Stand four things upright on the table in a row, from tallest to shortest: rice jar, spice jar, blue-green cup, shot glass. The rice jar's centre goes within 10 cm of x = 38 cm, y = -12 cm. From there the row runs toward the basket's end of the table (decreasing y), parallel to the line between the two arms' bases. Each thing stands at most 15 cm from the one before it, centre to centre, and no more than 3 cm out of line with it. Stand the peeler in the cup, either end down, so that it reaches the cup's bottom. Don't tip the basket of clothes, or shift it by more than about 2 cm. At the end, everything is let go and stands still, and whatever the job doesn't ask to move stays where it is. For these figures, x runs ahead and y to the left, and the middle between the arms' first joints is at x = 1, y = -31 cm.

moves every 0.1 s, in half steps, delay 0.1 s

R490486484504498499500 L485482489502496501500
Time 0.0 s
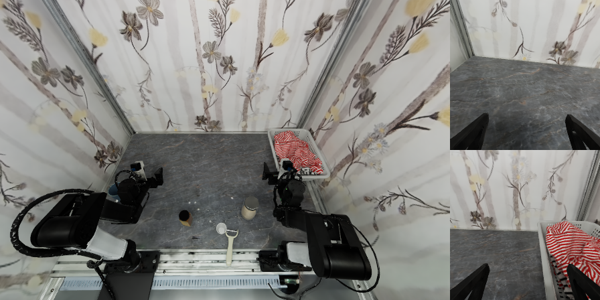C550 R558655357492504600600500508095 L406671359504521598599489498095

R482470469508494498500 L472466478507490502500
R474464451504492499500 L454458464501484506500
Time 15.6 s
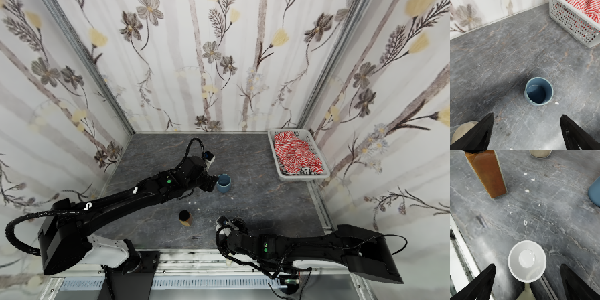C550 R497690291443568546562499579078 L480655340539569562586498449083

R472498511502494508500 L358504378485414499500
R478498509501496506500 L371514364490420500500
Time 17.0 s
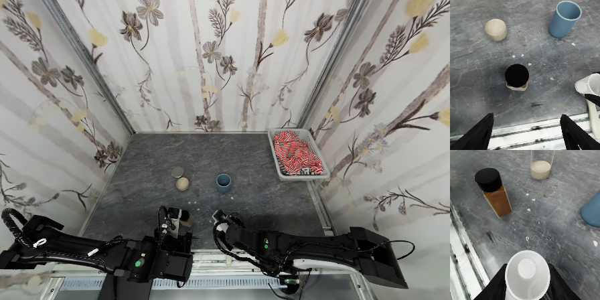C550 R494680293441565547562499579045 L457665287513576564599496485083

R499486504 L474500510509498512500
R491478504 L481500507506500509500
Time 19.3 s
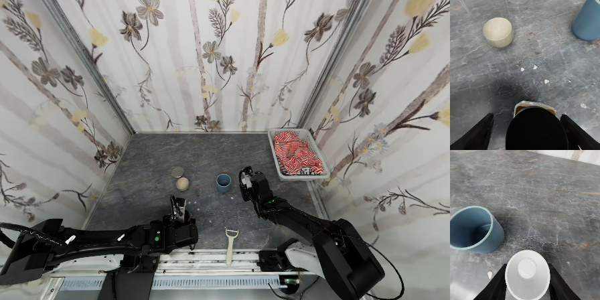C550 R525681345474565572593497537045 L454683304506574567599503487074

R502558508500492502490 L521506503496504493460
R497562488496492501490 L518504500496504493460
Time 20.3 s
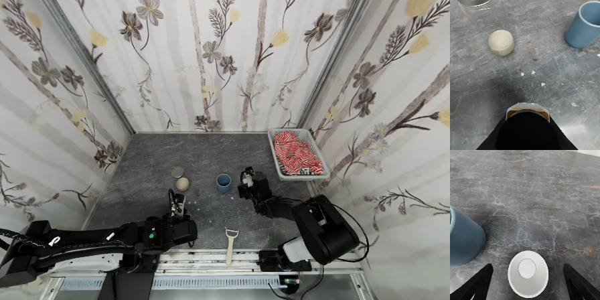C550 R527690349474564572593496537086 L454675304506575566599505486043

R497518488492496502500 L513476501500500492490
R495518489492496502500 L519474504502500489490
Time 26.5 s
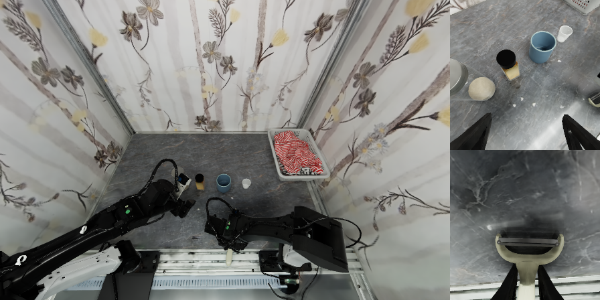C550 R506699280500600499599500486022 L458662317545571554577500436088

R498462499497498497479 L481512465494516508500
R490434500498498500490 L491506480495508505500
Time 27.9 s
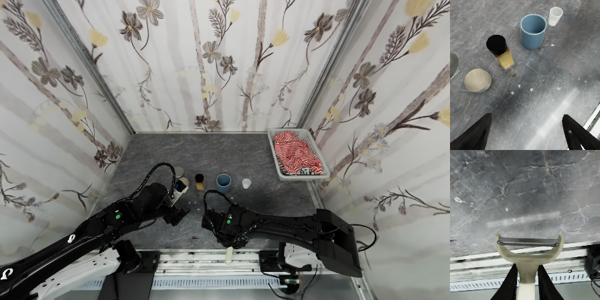C550 R505683280501600499599499487022 L455664311546575547570501429088

L502496501
L502496501
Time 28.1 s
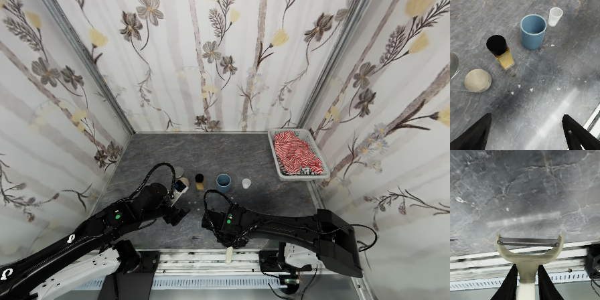C550 R505683280500600499599500487022 L455663311546575547570501429088

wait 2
R492490525502500508490
R485480551506500515490
R465454603521492534490
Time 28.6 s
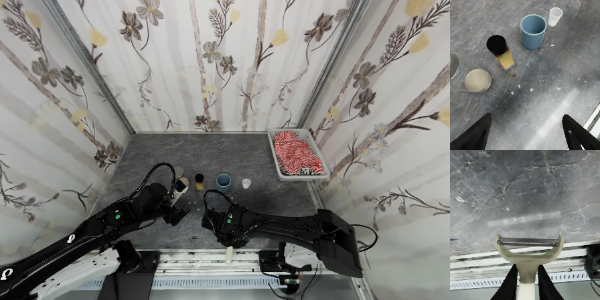C550 R505682281499600499599501487022 L455663311546575547570501429088

R447434638537482551490
R447426659557464556490
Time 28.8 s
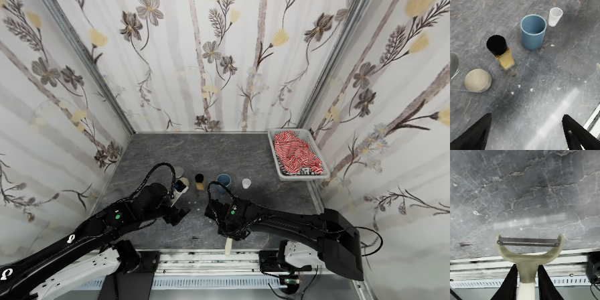C550 R504679289492600502599508486022 L455663311546575547570501429088

R453424665573452555490
R459420662588444543490
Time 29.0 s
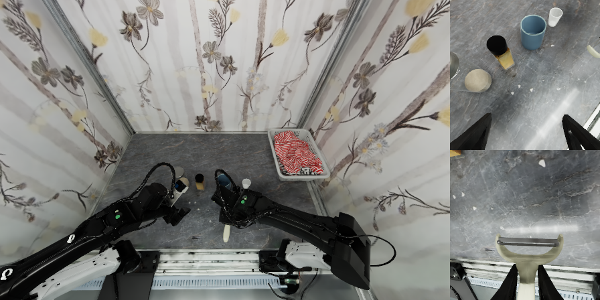C550 R502673301477596514597524493022 L455663311547575547570501429088

R460420660599442534490
R455412657608444523490
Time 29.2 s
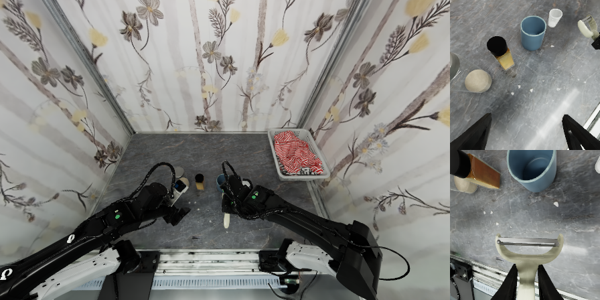C550 R501669312465589528594534508022 L455663311547575547570501429088

R454402659617448517490
R452394662621454508490
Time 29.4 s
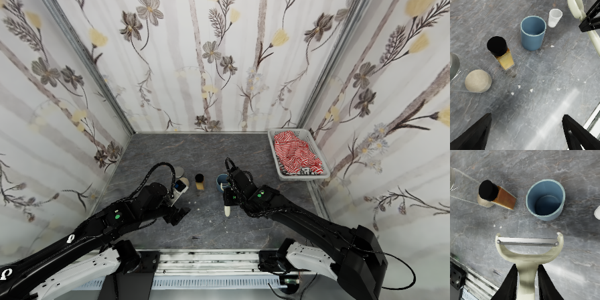C550 R500665323457580542590534527022 L455663311547575547570501429088

R456388667624460503490
R457398663611472498490
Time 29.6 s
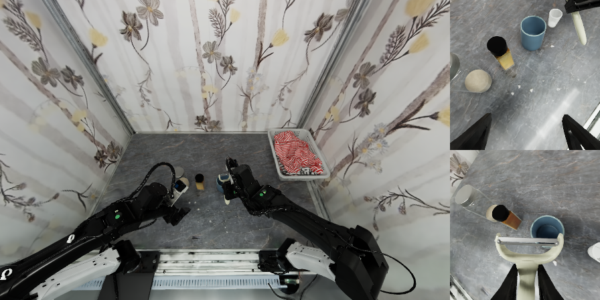C550 R498660334451567556586526545022 L455663311547575547570501429088

R460412651596482496490
R469450604569488498490
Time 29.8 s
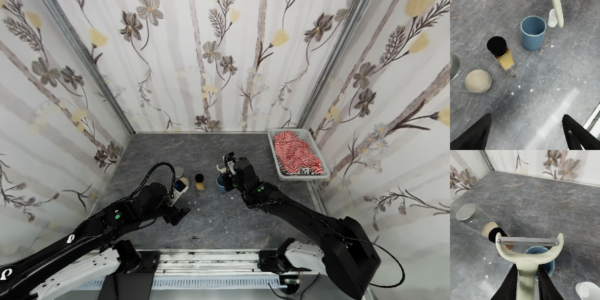C550 R497657346449555566583512554022 L455663311547575547570501429088

R477474569552492502490
R487494538539494507490
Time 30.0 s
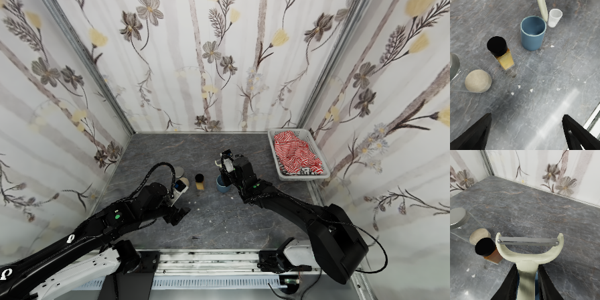C550 R495658353449549570581502558022 L455663311547575547570501429088

R494522520529498510490
R498544511521498509490
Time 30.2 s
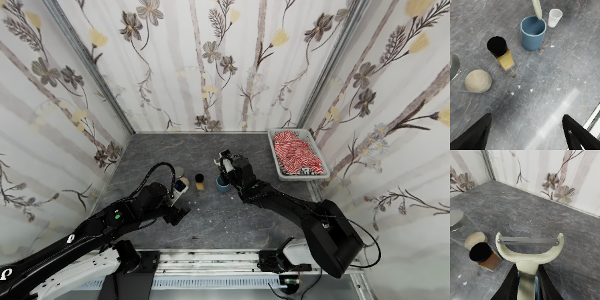C550 R495660354448545572580498559022 L455663311547575547570501429088

R498544509519500512490
R498538509519500512490
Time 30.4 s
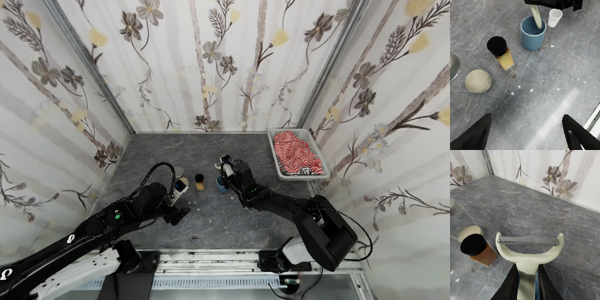C550 R496667353448546572580497560022 L455663311547575547570501429088

R498534509517500512490
R498528507515500511490
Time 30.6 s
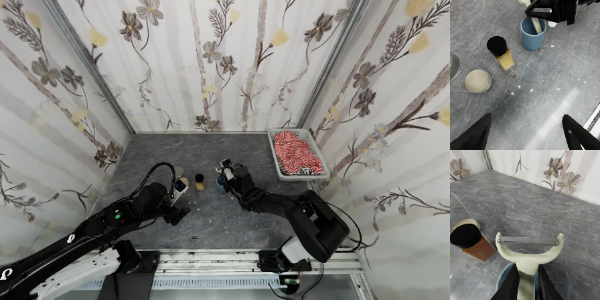C550 R496674353448547572580497560022 L455663311547575547570501429088

R499522506513500509490
R490496509513500511523
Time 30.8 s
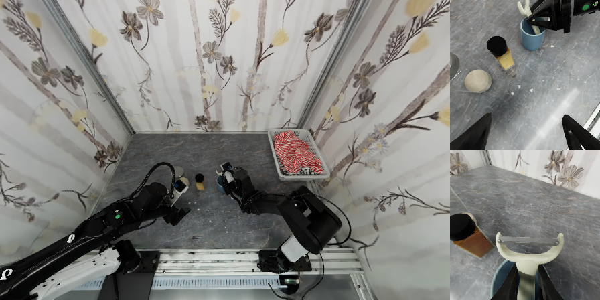C550 R497679352449547571580497560022 L455663311547575547570501429088

R480476513513500513523
R482476510511500512520
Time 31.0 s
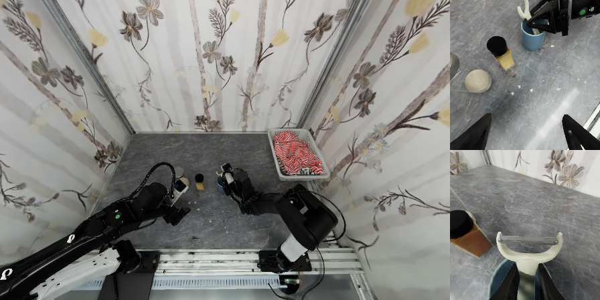C550 R497680352448546572580497560033 L455663311547575547570501429088

R486478512511500512500
R486478512511500512500
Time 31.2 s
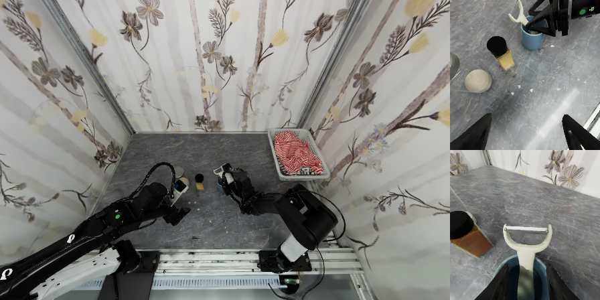C550 R497679352448546572580497560043 L455663311547575547570501429088

R486478512511500512500
R486478512511500512500
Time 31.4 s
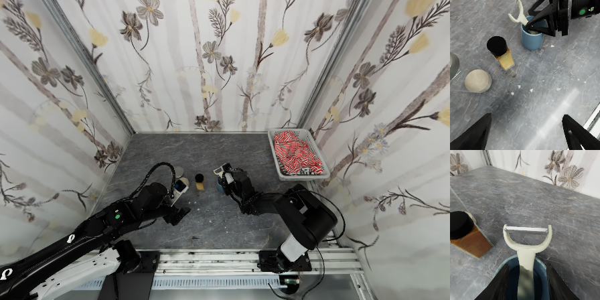C550 R496679352448546572580497560043 L455663311547575547570501429088

R486478510509500510500
R488478509509500510500
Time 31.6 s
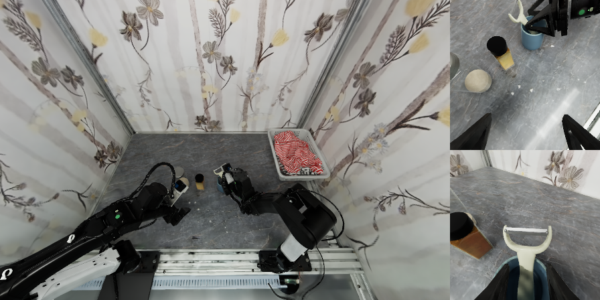C550 R496679353448545572580497560043 L455663311547575547570501429088

R489478507508500508500
R491482506508500506500
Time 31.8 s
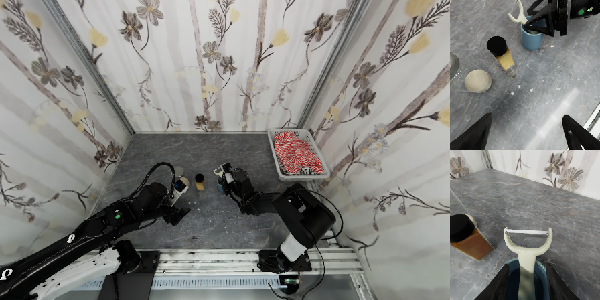C550 R496679353447544573580498560043 L455663311547575547570501429088

R495486505505500505500
R499492502
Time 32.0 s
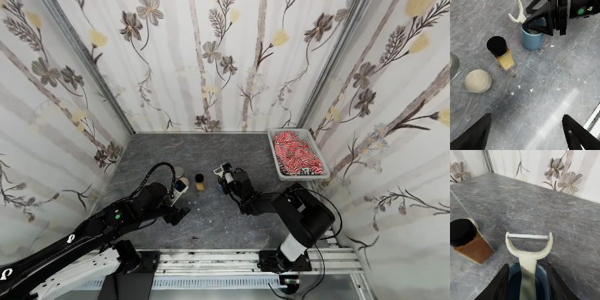C550 R495677353446541574580498560043 L455663311547575547570501429088

R500496502
hold
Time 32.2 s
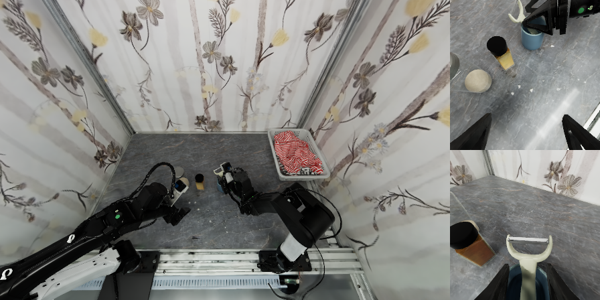C550 R495677354446540574580498560043 L455663311547575547570501429088

hold
hold
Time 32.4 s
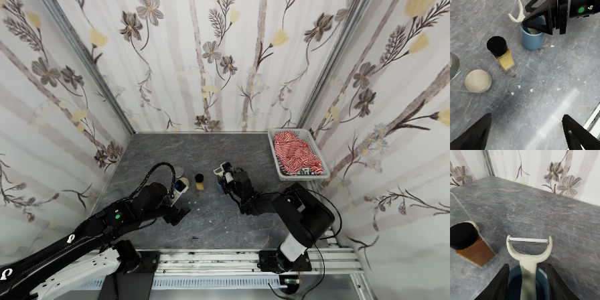C550 R495676354446540574580498560043 L455663311547575547570501429088

R509460487507500502500
R519416477516498506500
R528408462514498505500
R536422452506498501500
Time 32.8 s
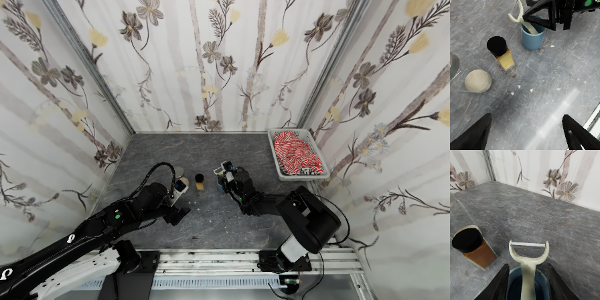C550 R495669353445534576580498560043 L455663311547575547570501429088

R542462445494500491500
R545490440484500483500
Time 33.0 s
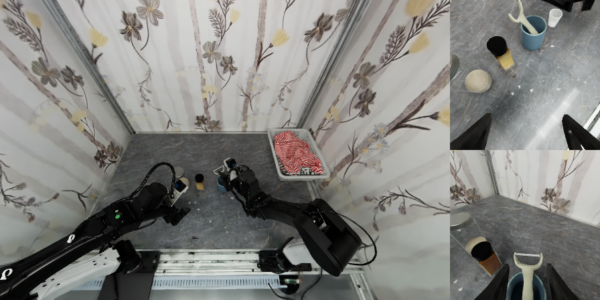C550 R497659350443528578580498560043 L455663311547575547570501429088

R555524427467500473500
R561550420453502466500
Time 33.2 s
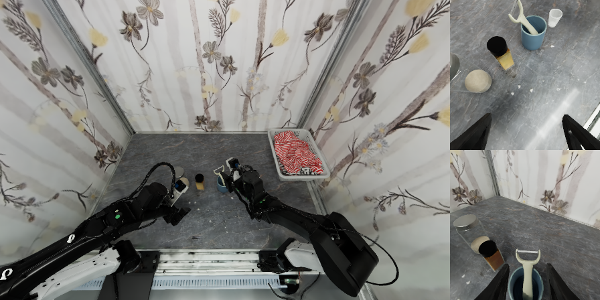C550 R500654346444529577580498560043 L455663311547575547570501429088

R562572417448502461500
R561576420450500463500
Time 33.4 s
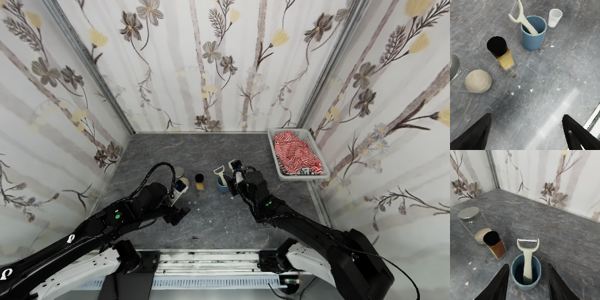C550 R503655341445539574580498560043 L455663311547575547570501429088

R545564440462500470500
R531550460475500479500
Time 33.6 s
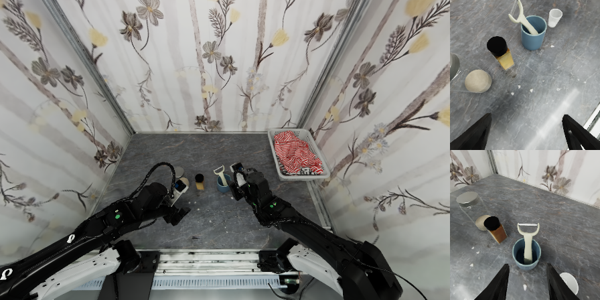C550 R507659336449550570580499560043 L455663311547575547570501429088

R519530477485500487500
R513516487492500492500
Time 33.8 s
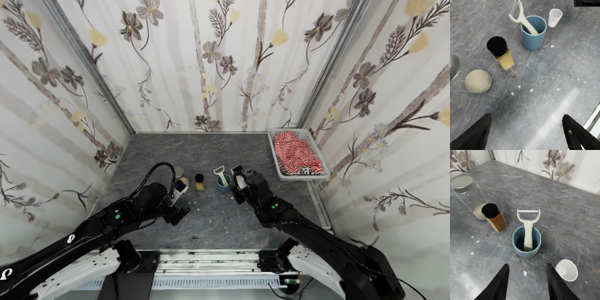C550 R509662334451556567580499560043 L455663311547575547570501429088

R510506491495500495500
R508502492
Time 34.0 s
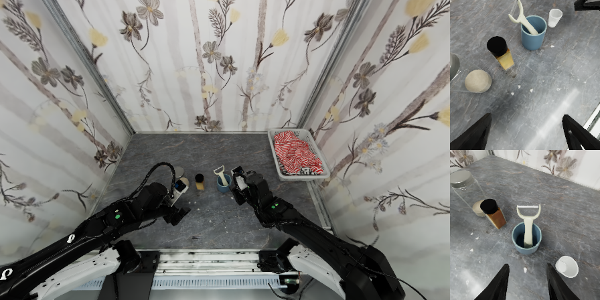C550 R509664333452558565580499560043 L455663311547575547570501429088

R507498494
R503496497
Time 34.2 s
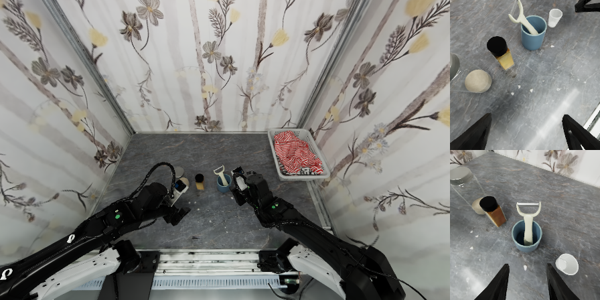C550 R510664332452560565580499560043 L455663311547575547570501429088

hold
hold
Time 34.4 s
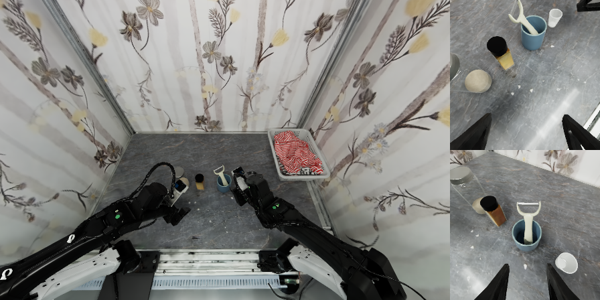C550 R510664332452560565580499560043 L455663311547575547570501429088

hold
hold
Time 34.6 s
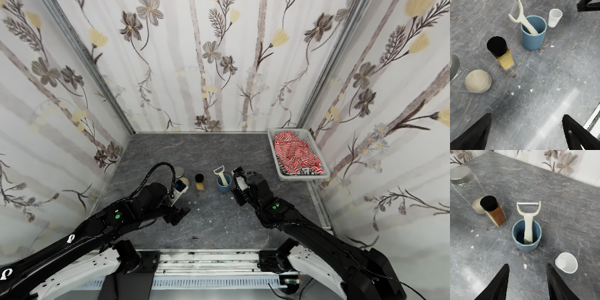C550 R510664332452560564580499560043 L455663311547575547570501429088

hold
hold
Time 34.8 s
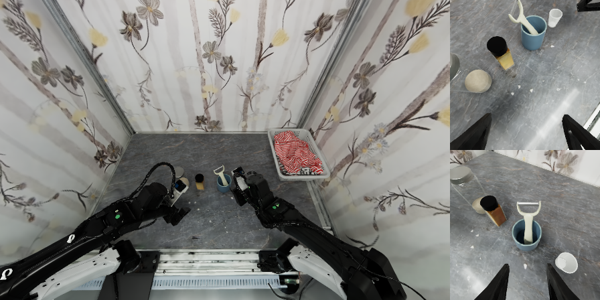C550 R510664332452560564580499560043 L455663311547575547570501429088

hold
hold
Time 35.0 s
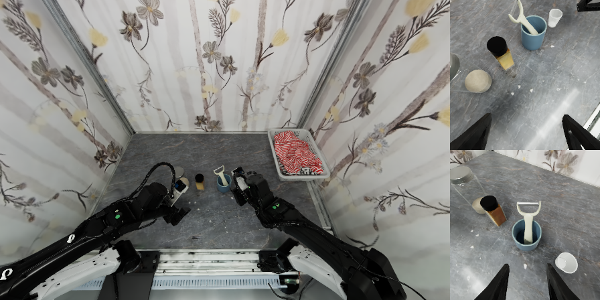C550 R510664332452560564580499560043 L455663311547575547570501429088

hold
hold
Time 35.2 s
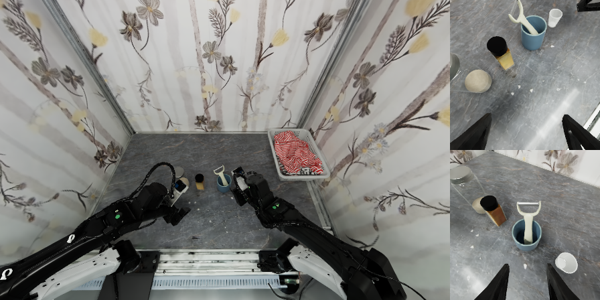C550 R510664332452560564580499560043 L455663311547575547570501429088

hold
hold
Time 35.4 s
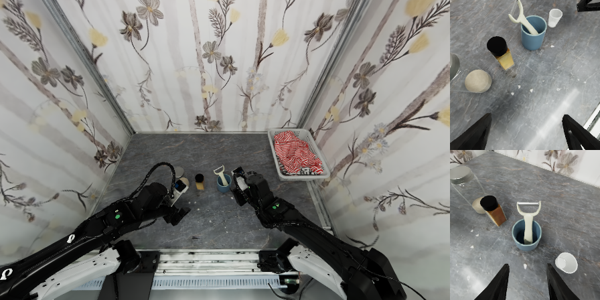C550 R510664332452560564580499560043 L455663311547575547570501429088

hold
hold
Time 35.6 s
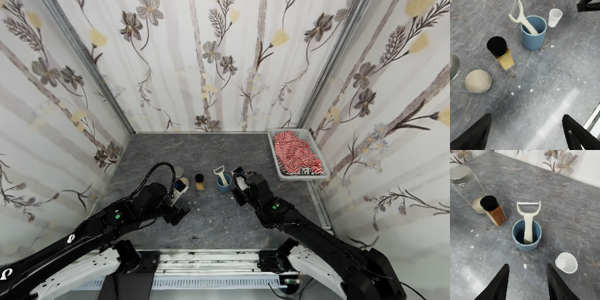C550 R510664332452560564580499560043 L455663311547575547570501429088

done
